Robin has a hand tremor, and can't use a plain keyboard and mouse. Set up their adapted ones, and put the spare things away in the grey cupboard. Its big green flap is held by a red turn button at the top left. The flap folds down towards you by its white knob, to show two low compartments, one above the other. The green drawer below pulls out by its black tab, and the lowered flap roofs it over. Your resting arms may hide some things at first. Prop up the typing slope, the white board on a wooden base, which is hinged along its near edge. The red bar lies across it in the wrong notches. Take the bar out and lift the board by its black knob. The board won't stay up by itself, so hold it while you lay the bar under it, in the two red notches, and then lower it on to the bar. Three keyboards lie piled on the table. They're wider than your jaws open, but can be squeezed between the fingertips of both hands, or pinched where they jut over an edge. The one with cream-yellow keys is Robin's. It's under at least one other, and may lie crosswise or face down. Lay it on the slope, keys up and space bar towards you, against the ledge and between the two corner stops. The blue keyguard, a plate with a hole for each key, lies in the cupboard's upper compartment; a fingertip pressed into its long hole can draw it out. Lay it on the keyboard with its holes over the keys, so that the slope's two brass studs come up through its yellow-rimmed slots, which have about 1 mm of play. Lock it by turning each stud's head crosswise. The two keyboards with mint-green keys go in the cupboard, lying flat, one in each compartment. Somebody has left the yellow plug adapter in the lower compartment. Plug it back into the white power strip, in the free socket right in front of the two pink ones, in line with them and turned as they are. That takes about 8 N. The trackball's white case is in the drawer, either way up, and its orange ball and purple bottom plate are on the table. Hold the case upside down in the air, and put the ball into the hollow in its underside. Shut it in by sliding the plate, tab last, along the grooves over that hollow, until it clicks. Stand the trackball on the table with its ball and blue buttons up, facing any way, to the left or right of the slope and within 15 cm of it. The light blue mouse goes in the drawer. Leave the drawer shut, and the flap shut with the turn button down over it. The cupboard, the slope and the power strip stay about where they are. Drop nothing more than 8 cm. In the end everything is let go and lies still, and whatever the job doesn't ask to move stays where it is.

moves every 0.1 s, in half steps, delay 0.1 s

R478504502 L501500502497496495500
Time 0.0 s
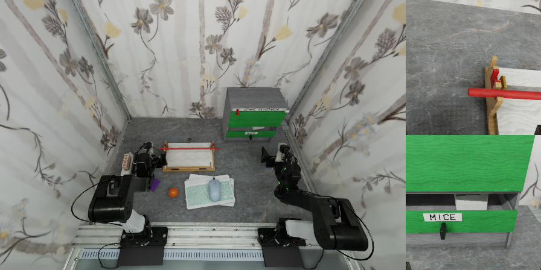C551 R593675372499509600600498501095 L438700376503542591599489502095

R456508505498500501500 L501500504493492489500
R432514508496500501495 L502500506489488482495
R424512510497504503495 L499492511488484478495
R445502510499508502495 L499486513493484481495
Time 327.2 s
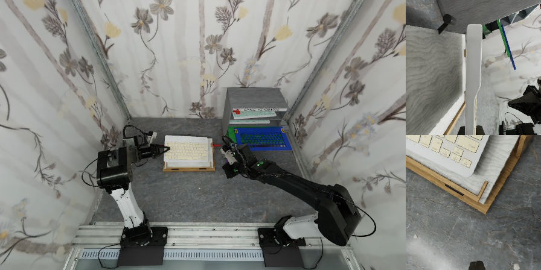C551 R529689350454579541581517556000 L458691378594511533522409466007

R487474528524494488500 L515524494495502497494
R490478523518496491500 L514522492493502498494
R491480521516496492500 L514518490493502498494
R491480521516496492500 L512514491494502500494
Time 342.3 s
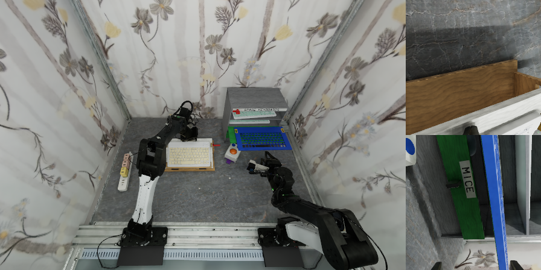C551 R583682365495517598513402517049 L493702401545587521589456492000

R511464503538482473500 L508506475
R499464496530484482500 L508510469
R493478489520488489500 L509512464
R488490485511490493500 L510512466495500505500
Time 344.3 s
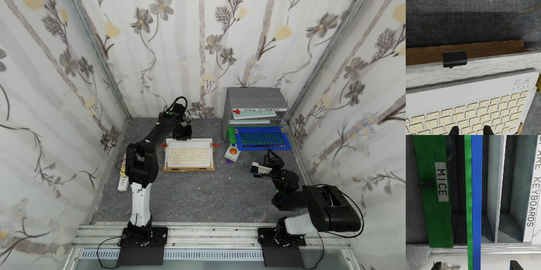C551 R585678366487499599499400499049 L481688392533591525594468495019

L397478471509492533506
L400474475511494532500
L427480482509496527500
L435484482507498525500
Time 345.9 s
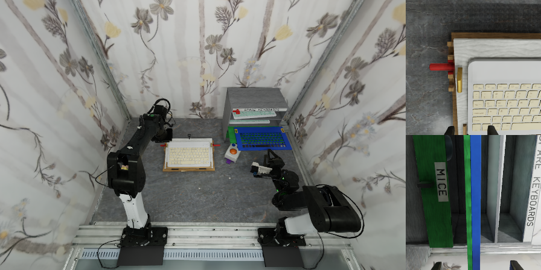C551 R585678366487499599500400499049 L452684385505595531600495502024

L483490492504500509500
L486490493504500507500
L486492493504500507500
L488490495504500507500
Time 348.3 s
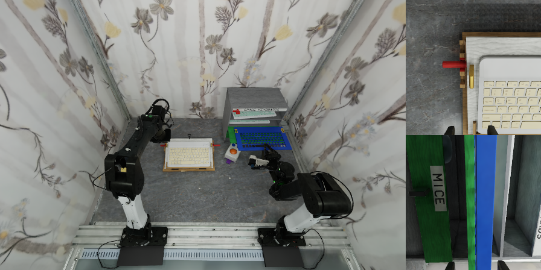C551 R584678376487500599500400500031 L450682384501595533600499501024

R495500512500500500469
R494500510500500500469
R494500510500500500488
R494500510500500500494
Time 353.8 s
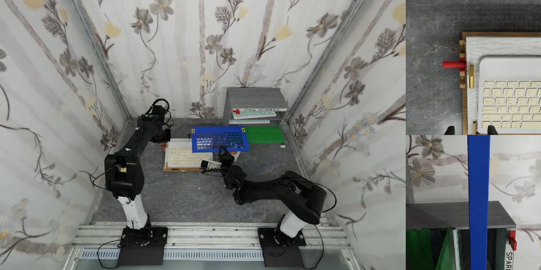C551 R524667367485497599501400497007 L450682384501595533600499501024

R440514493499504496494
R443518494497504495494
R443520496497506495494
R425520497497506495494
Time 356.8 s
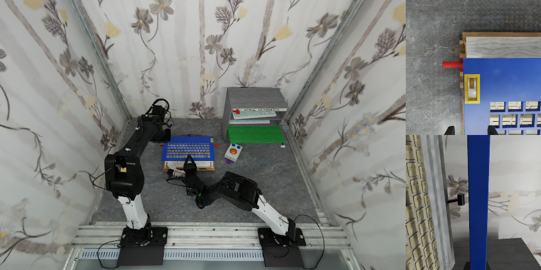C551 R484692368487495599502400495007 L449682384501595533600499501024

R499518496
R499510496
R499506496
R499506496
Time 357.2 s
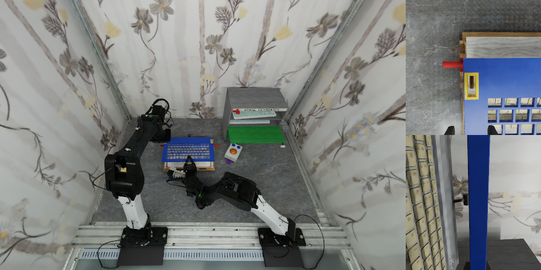C551 R484694367487496599500400496007 L449682384501595533600499501024

R499504498
hold
hold
hold
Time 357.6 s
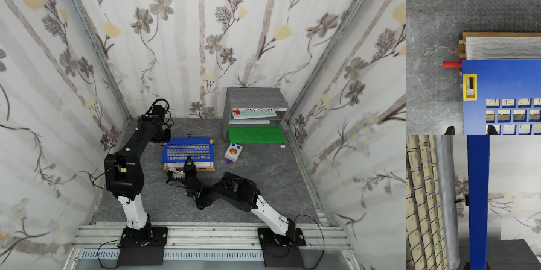C551 R483694367487497599500400497007 L449682384501595533600499501024

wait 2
R502504499
R501508498
R501512498
R501514496
R501508496
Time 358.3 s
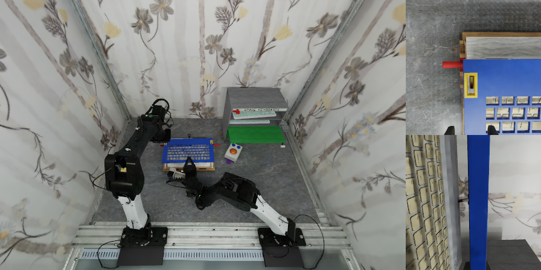C551 R484696367487497599499400497007 L449682384501595533600499501024

hold
R499494498
R499492498
R499492498
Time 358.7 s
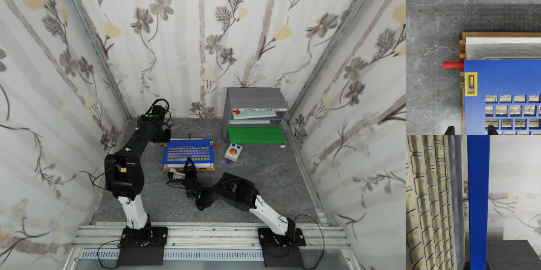C551 R484697367487498599498400497007 L449682384501595533600499501024

R499496498
hold
hold
hold
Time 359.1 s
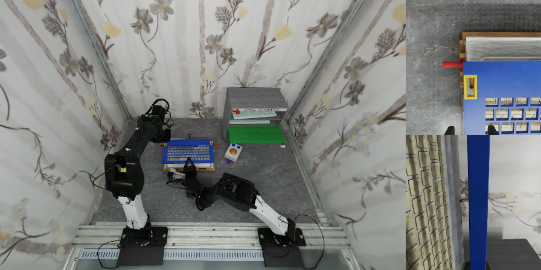C551 R483696366487497599500400497007 L449682384501595533600499501024

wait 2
R503502503499502498494
R503504505
R503508505
R502510506
R502510506502502499494
R502506506
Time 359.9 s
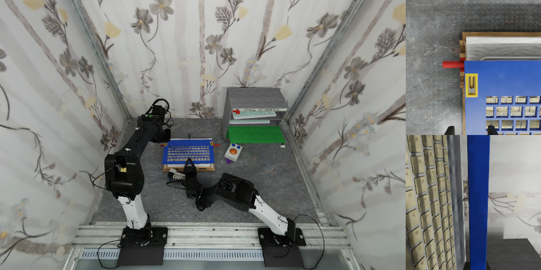C551 R484698366487497599500400497007 L449682384501595533600499501024

R502506506
R502506506504500499493
R501508504
R500510500
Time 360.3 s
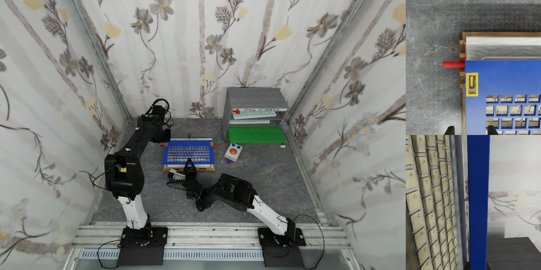C551 R484699366488495599501400496007 L449682384501595533600499501024

R502510506503500497494
R503512512
R501512512
R503510510
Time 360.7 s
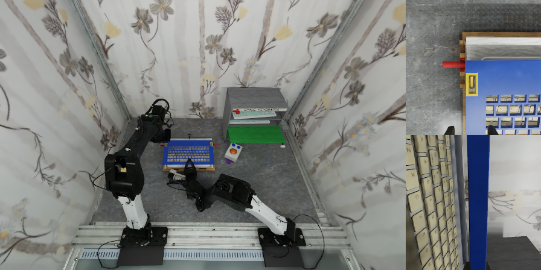C551 R484700366488494599501400494007 L449682384501595533600499501024

R503508505
R503508503
R503506505
R503506505
R503506505
R503506505
R503506505
R503506503
R501506502
R500506500
R500506500
R500506500
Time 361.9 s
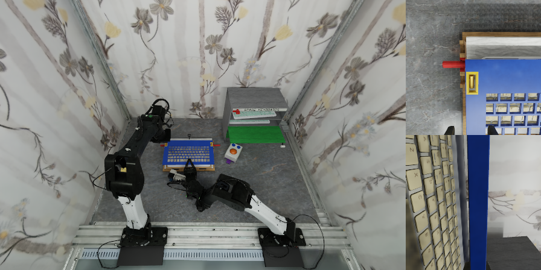C551 R484700367488493599501400493007 L449682384501595532600499501024

R500506500
R500506500
R500506500
R500506500
R500506500
R500506500
R499506502501502498494
R499506504
R499504504
R500498506502502499493
R499498504
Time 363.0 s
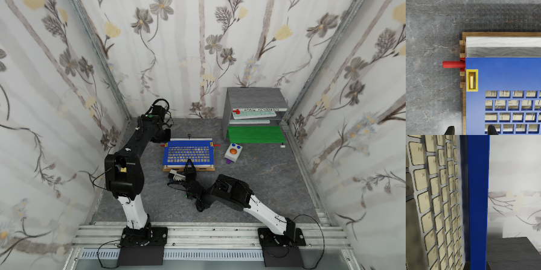C551 R484701367488493599500400493007 L449682384501595532600499501024

R499498502
R499496502
R499496502
R499496502
R499496502
R499496502
R499496502
R499496502
R499496502
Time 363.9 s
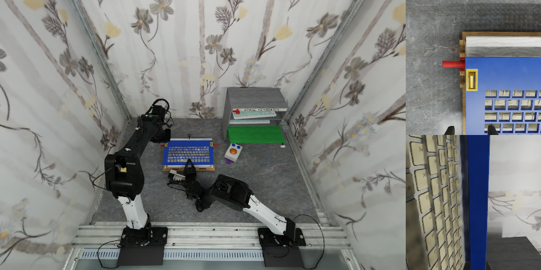C551 R483702367488492599499400492007 L449682384501595532600499501024

R499496502
R499496502
hold
hold
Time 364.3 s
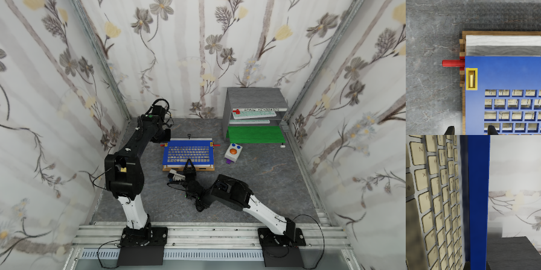C551 R483701367489492599499400492007 L449682384501595532600499501024

hold
R501498502500500500519
R501498502500500500519
R500496500501500502515
R501494498
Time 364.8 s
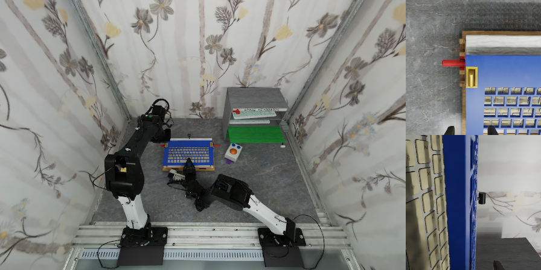C551 R483702368489493599497400493025 L449682384501595532600499501024

R499492496502498506500
R499492496502498506500
R498498499487498505500
R496502501470496504500
R495506503457496501507
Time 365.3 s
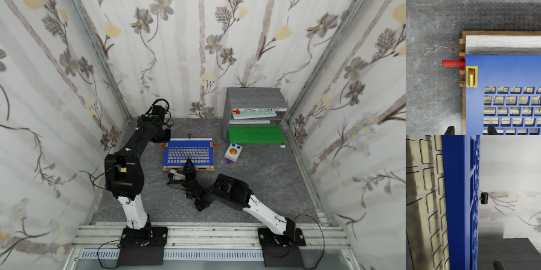C551 R483704368489496599496400496025 L449682384501595532600499501024

R493498504451496503507
R496508501449498501510
R499522498448498497506
R502522491451498496506
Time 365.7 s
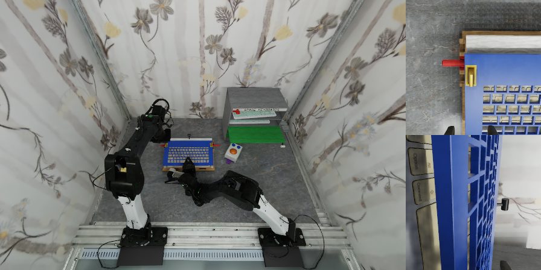C551 R482704369487518598496402517035 L449682384501595532600499501024

R504522484457500495500
R508516475464500497500
R509510471470500496500
R512504466478500495500
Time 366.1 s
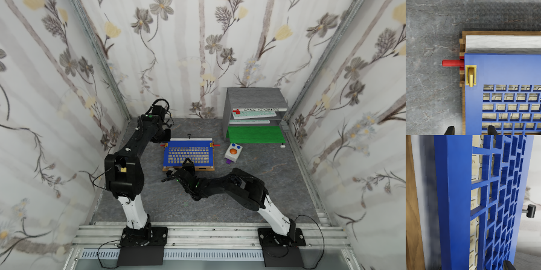C551 R481707368486536592495407535039 L449682384501595532600499501024

R512498466484500496500
R512492466491500496500
R508490469493500498500
R509486471
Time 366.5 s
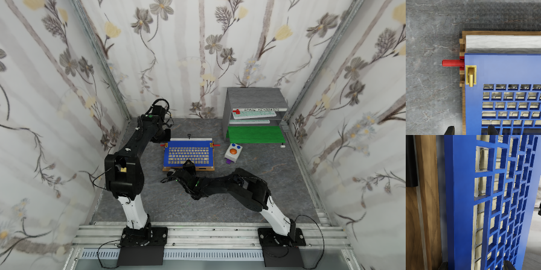C551 R483709365487543590493410542039 L449682384501595532600499501024

R509478473
R509474473
R509472471
R510476475
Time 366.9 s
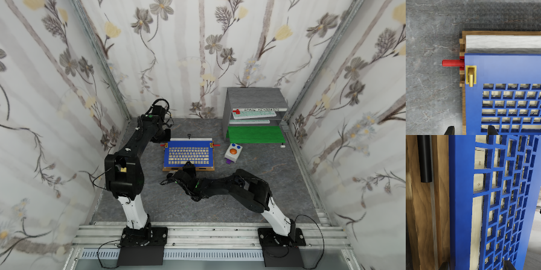C551 R483708363487544589493410544039 L449682384501595532600499501024

R511482480
R513484486
R513484488
R513484488
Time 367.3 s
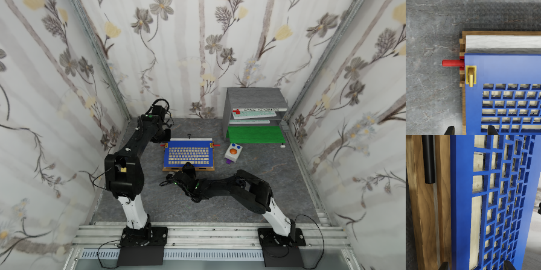C551 R482707361486544589493410544039 L449682384501595532600499501024

R513484488
R510484491
R505488495
R504494499
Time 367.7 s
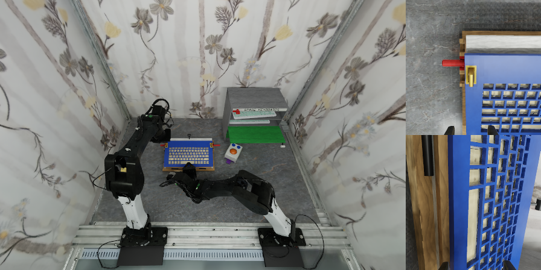C551 R483706360486544589494410544039 L449682384501595532600499501024

R504502501
R504504499
R502502499
hold
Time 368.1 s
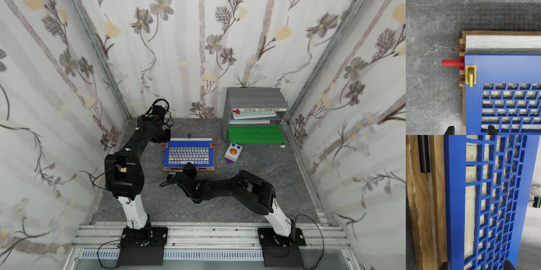C551 R484705360488544589493410543039 L449682384501595532600499501024

hold
hold
R501492498497504505500
R505486495494510510500
R513476495490518517500
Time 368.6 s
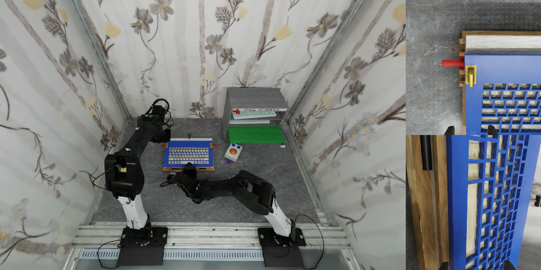C551 R485706359488545589494410544039 L449682384501595532600499501024

R515464496488522524500
R522452507485530531500
R530448513482536536500
R537454521481538538500
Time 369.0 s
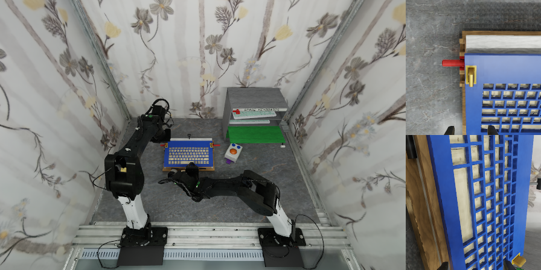C551 R487701358493549587508413549039 L449682384501595532600499501024

R544464526479540537500
R547476531475540538500
R546480531473538538500
R541482531473536538495
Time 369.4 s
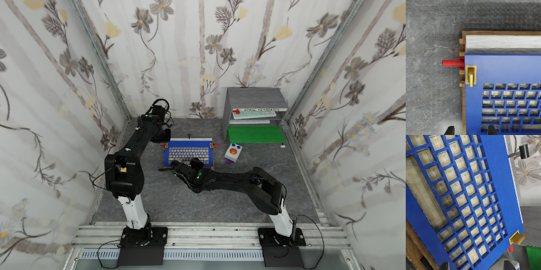C551 R493695362500555584533421552039 L449682384501595532600499501024

R539482529473536540495
R535482532473536540500
R535482532474536542500
R534484535474536542500
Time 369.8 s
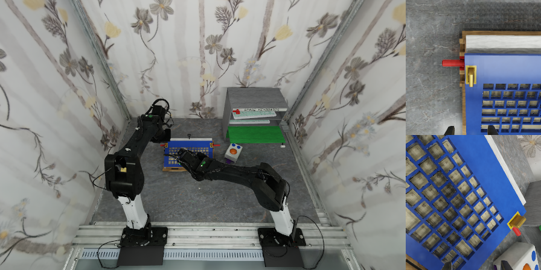C551 R500692368505564577556434551035 L449682384501595532600499501024

R533484533474536542500
R531486533474536542500
R530488534474536542500
R528494536471534541500
